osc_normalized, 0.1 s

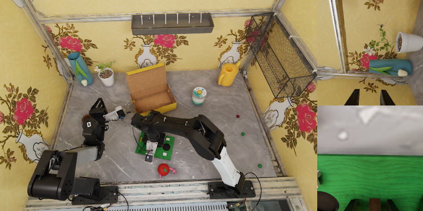R 228 34 20, -3 -3 -100, 25 97 -4, 34. L 382 282 202, 100 4 2, 2 2 -100, 23. Camera -122 11 919, 55 0 -84, -3 -100 -2

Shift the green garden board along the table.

[0.007, 0.008, 0.051, 0.010, -0.004, 0.003, 0.24, 0.000, 0.000, 0.000, 0.000, 0.000, 0.000, 0.45]
